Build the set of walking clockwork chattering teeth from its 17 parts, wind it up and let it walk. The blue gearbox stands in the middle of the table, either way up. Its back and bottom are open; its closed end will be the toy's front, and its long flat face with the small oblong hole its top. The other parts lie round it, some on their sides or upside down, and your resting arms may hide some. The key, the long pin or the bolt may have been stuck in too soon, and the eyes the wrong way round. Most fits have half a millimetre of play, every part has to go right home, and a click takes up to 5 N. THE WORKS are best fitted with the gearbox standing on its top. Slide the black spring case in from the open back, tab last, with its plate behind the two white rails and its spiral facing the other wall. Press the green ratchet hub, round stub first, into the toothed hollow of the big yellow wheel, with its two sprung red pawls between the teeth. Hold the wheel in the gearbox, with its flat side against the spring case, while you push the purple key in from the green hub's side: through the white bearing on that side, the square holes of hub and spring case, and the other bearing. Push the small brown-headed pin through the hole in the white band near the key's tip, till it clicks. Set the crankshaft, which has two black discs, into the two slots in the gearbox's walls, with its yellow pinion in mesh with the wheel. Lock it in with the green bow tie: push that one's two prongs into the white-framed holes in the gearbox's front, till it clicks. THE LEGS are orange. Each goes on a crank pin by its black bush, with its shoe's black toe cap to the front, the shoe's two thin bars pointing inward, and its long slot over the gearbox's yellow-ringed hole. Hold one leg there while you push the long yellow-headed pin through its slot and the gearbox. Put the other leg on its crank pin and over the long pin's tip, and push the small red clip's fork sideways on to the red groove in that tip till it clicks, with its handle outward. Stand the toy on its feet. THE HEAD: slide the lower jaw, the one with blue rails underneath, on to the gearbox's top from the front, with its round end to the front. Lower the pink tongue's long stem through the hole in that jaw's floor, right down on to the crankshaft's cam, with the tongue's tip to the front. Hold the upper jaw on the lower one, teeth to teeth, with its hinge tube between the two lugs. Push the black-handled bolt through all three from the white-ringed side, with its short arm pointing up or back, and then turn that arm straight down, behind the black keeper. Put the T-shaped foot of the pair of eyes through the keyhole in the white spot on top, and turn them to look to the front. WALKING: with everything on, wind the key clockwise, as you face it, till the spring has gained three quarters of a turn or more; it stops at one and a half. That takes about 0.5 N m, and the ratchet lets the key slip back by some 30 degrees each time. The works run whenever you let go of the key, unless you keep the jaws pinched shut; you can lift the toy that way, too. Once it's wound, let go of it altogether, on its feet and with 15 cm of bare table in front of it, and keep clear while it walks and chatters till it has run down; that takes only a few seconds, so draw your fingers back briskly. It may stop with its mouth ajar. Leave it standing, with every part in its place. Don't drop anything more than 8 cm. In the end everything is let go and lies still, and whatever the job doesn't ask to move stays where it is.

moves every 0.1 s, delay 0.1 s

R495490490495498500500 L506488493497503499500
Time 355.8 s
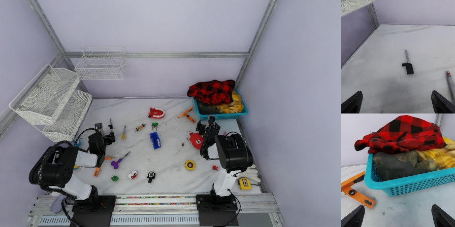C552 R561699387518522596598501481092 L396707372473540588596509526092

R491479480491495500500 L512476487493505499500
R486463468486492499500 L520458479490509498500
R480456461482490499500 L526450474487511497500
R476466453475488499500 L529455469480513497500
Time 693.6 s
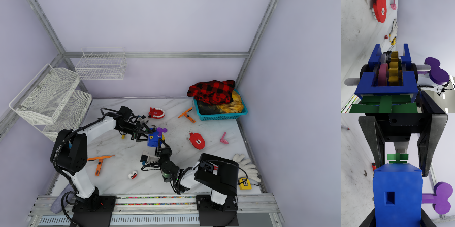C552 R485683343471503596529405512046 L476678347593526474529405510061

L500504501
L500504501
L500504501
L500503500
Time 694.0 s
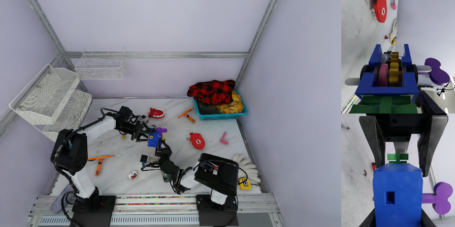C552 R485683343471503596529405512046 L476678347593526474529405510061

L500503500
L500502500
L500502500
L500502500
L500502500
L500502500
L499502500
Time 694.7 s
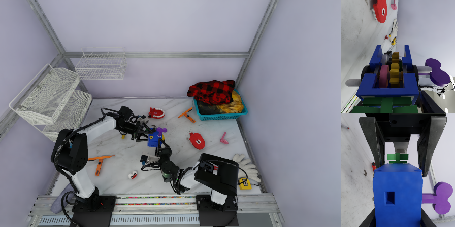C552 R485683343471503596529405512046 L476678348593526474529405510061

L499502500
L499502500
L500502499
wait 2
L490499502
L480496504
L472492507
L466489508
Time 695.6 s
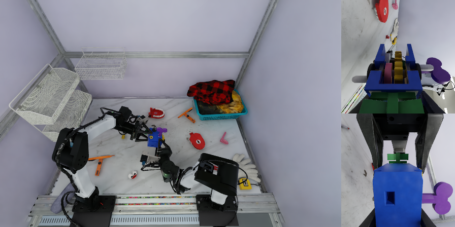C552 R485683343471503596529405512046 L474679349593527474530405511061

L466488500501501502500
L467488492501502504500
L468489483503502510500
L467491479505503515500
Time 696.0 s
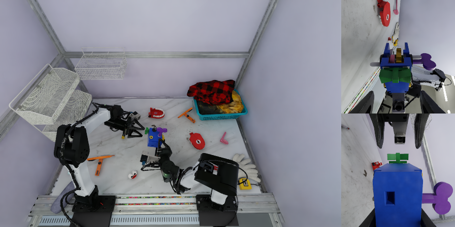C552 R485683343471503596529405512046 L463676352593529477532406509061

L464494475507503520500
L462492471510503523500
L460496470511503524500
L459503469510503525500
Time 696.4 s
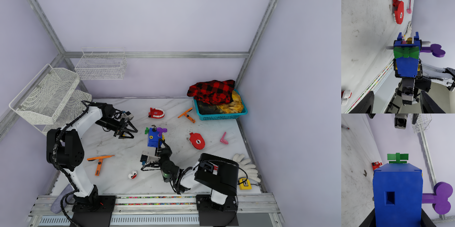C552 R485683343471503596529405512046 L453675348586547479548412501061

L459511470508502526500
L458515471508502527500
L458516471509502527500
L457517474510502527500
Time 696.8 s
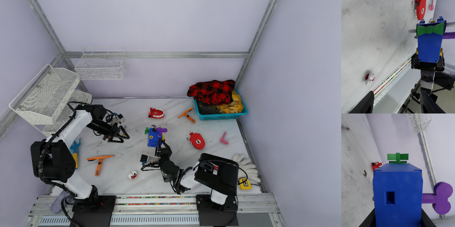C552 R485683343471503596529405512046 L442678341572567484567426492061

L456519476511502527500
L456522478511503527500
L456524479511503527500
L455526480512503527500
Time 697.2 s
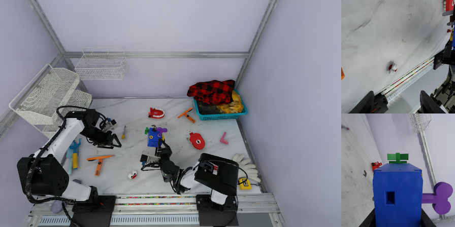C552 R485683343471503596529405512046 L430683333553584490583446485061

L466518487509502520500
L466519489509502520500
L465521490510502521500
L470519489508501518500
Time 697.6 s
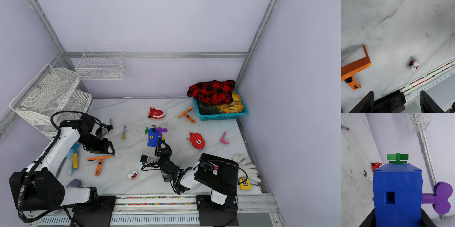C552 R485683343471503596529405512046 L421690329536593497591464479061

L468519488509501519500
L466521490510501520500
L470520491508501518500
L470520492508501518500
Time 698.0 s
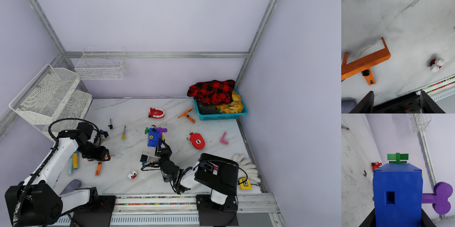C552 R485683343471503596529405512046 L413697323520598503595481477061

L471518496509501517500
L472520495509501516500
L476514497508501514500
L480511500507501512500
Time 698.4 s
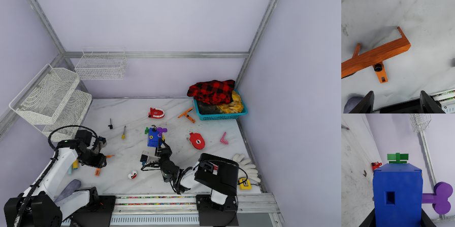C552 R485683343471503596529405512046 L406704320507599508597495475061

L482509501506501510500
L484509500505500509500
L486508499504500508500
L488507500504500508500
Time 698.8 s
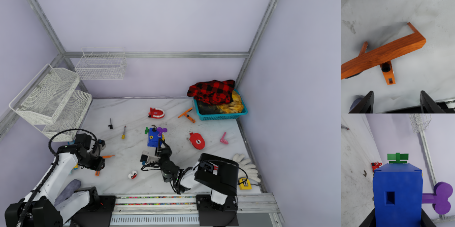C552 R485683343471503596529405512046 L403707319501599512597502474061

L488506500504500507500
L488506500504500507500
L489505500504500507500
L490503500503500506500
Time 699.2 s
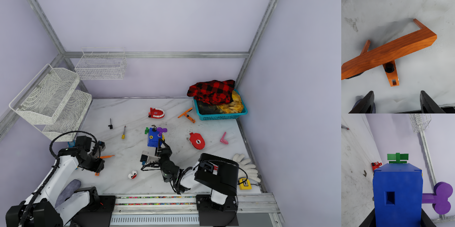C552 R485683343471503596529405512046 L401710318497599514596507473061

L492501501503499504500
L493500502503499504500
L494500501502499503500
L495500500502499503500
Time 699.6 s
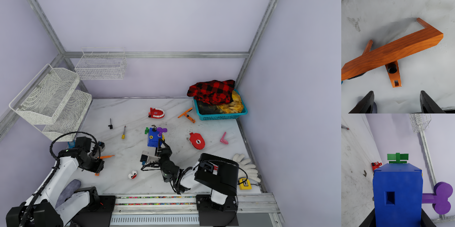C552 R485683343471503596529405512046 L400710319495599515596509473061

L495500500502499503500
L495500500502499503500
L496500500
L498500500
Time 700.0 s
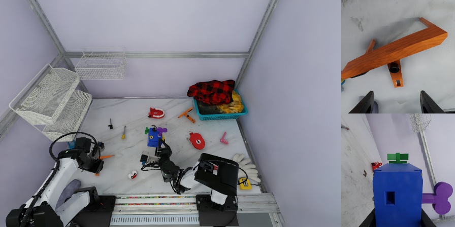C552 R485683343471503596529405512046 L399710319493598517596511474061

hold
hold
hold
hold
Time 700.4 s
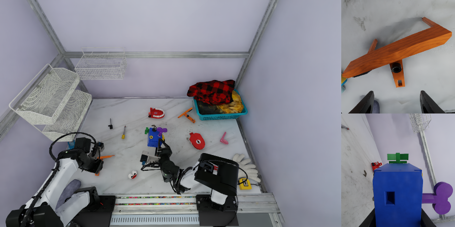C552 R485683343471503596529405512046 L399710319492598517596512474061

L501506504500495499482
L501512508500490499482
L501518509500489499489
L500518510501489500500
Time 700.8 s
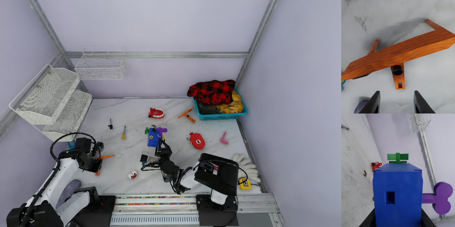C552 R485683343471503596529405512046 L399712319492598517597512478044

L500513508501492500500
L500509509503494500500
L499509508502496500500
L500511505
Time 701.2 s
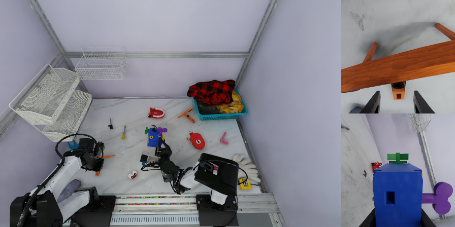C552 R485683343471503596529405512046 L399717321491598516598512485044

L500510504
L500509504
L500509504
L499509503
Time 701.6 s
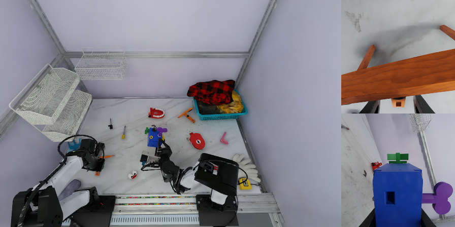C552 R485683343471503596529405512046 L398720322490598516598512486044

L500506502
L500503502
L501501502
hold
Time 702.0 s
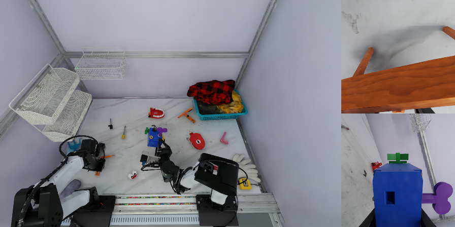C552 R485683343471503596529405512046 L398721322490598517598512486044

hold
hold
hold
L500500500500499500460
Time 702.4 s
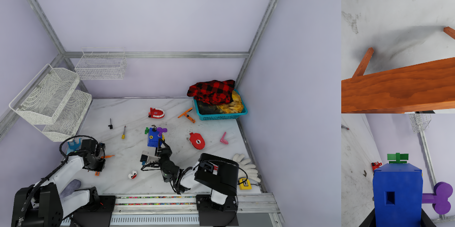C552 R485683343471503596529405512046 L398722322490598516598512486044

L500500500500500500460
L500500501500500500477
L500500501500500500481
L500500501500500500481
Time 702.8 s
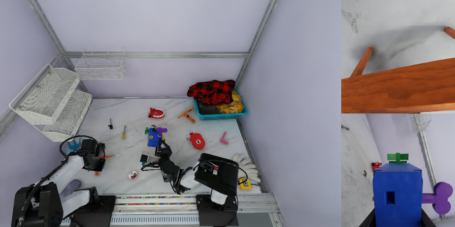C552 R485683343471503596529405512046 L398722322490598516598512487020

L500500500500500500481
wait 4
L500490500
L500480500
L503472503500504500490
L505467507501507500490
L511472510501513500490
L515479511499518500490
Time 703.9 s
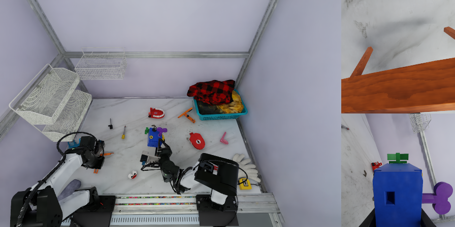C552 R485683343471503596529405512046 L399715324490598517598512485020

L519485513499523500490
L520489516499525500490
L521494518499526499490
L521497520500527499490
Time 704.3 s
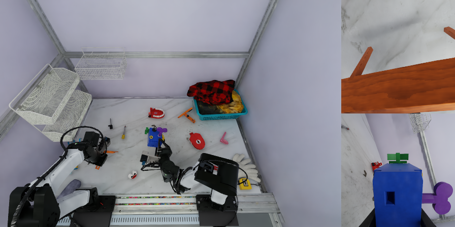C552 R485683343471503596529405512046 L404712328493598517593513465020

L521501523501527499490
L522503525503527499490
L516500522504520498490
L514501520505517498490
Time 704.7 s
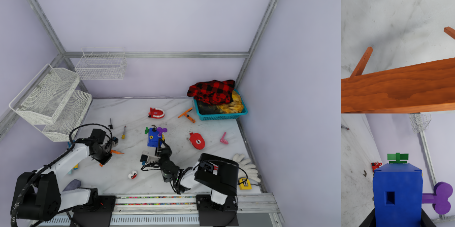C552 R485683343471503596529405512046 L409714332496599514582511444020

L512502519505514498490
L512505518504513498490
L510503514503510498490
L508503512503508497490
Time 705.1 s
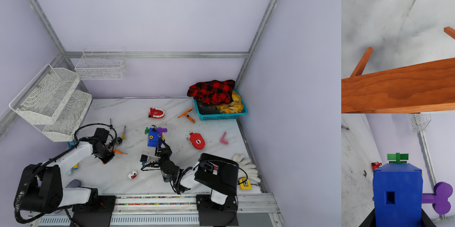C552 R485683343471503596529405512046 L412717335498599515575512435020

L507502509504506497490
L506505507503505497490
L505507505502504498490
L505510502501504498490
